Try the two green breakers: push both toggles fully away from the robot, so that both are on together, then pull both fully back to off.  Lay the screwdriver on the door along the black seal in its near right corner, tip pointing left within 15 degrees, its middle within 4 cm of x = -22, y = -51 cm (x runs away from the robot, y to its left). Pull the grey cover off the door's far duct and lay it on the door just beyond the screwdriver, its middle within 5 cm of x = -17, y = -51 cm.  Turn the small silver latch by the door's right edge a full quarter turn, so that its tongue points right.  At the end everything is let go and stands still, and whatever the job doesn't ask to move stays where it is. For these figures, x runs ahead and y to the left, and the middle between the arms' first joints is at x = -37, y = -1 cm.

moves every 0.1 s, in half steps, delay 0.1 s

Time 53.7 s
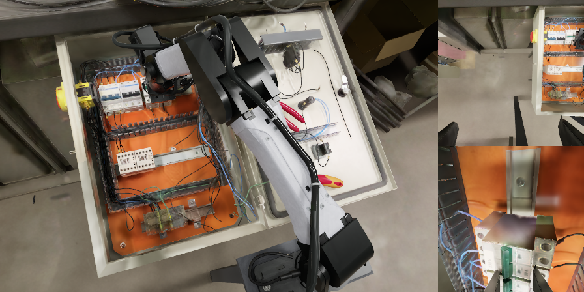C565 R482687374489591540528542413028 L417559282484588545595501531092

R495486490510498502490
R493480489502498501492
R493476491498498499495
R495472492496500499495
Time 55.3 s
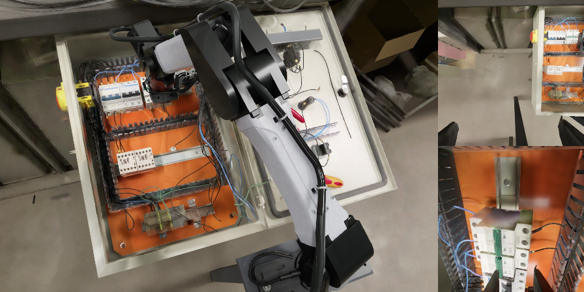C565 R484681369492594534530534411030 L417559282484588545595501531092

R496486509
hold
R501504496
R501506496
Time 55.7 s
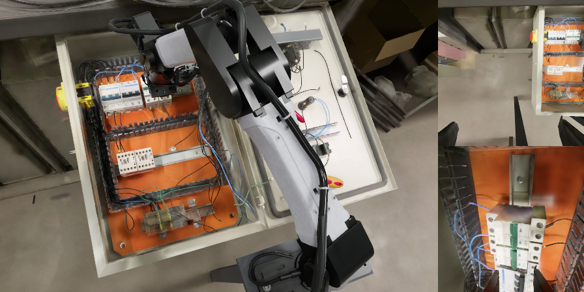C565 R483677372490593535529537412030 L417559282484588545595501531092

R501506496
R501506496
R501506496
R501506496
R501506496
R501504496
R501504496
R501504496
R501504496
R501504496
R501504496
R501504496
R501504498
R506468485
R513432471
R529396462
R537368469
R552366464505500504500
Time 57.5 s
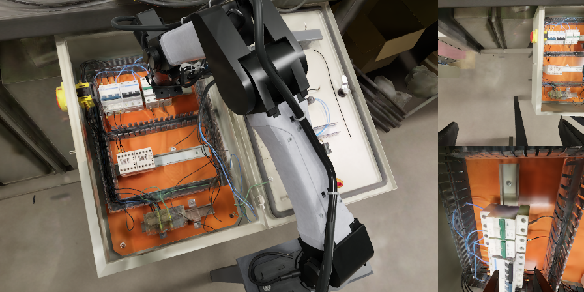C565 R487669366491594533530534411030 L417559282484588545595501531092

R569378458
R590402453
R597418451
R591446451496504500500
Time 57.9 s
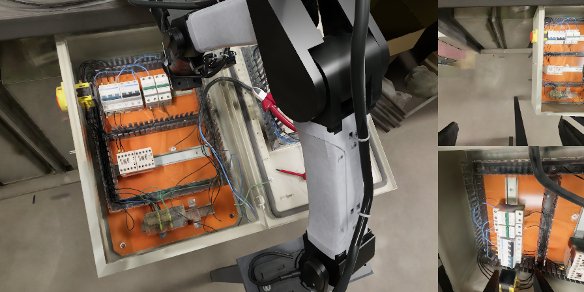C565 R498648359490593536528537412030 L417559282484588545595501531092

R582468452493508502500
R577484454490510503500
R554494465490508503500
R553496467492508503507
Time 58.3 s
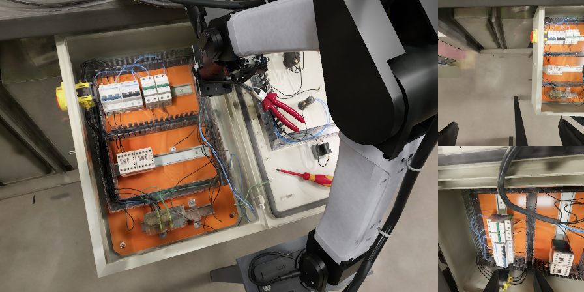C565 R512642352492594534524535409030 L417559282484588545595501531092

R559500462492508505507
R575502455492510505500
R559498469496508505500
R554498469496508505500
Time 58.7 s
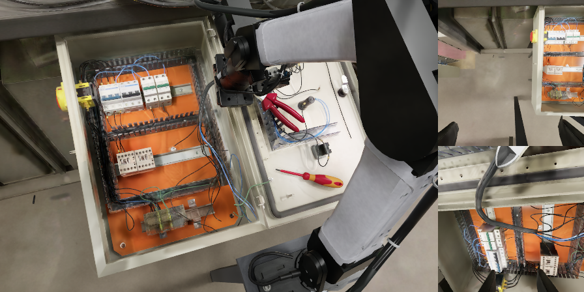C565 R523641345493595530518530406036 L417559282484588545595501531092

R557500468495508507500
R570500462493510506500
R556500470496508505500
R554500469496508505508
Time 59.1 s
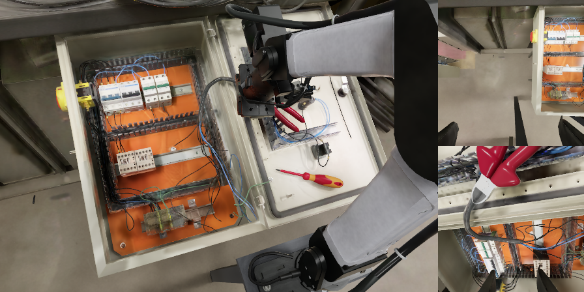C565 R534641340493596527511528405036 L417559282484588545595501531092

R559502462493508506508
R571504458493510506500
R556504465494506504500
R553504460492504503500
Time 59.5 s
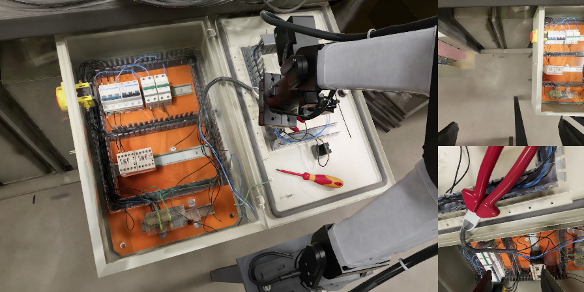C565 R545641335493596526503526404043 L417559282484588545595501531092

R559504456492506505500
R570506451492508505500
R553504462493504506500
R552506460492504505508
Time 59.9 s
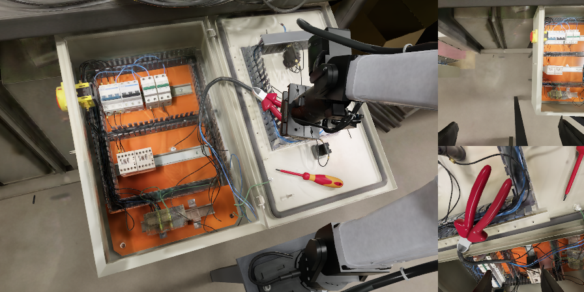C565 R556641329494597523497523403043 L417559282484588545595501531092

R557506457492504505508
R568506451492506505500
R551504461493504506500
R549506461493502506500
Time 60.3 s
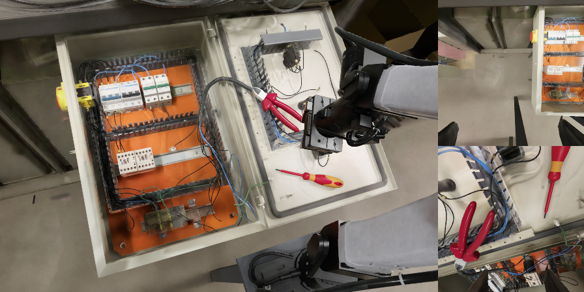C565 R567641323494598520490519402050 L417559282484588545595501531092

R554508458493504506500
R565510452492506505500
R541508466494502504500
R540516468496498505505
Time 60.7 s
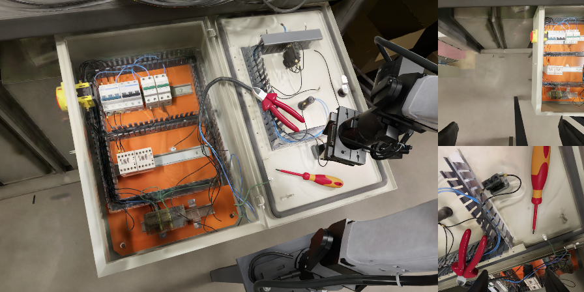C565 R578641317493598517483516403050 L417559282484588545595501531092

R545522466496498505505
R552528460496498505500
R534530466493496506500
R525532473496492505500
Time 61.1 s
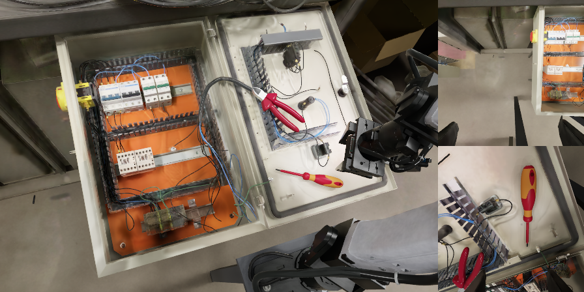C565 R587643313494598517480515403054 L417559282484588545595501531092

R519532479498494506500
R518532481498494506500
R512530481497496507500
R506528483498496506500
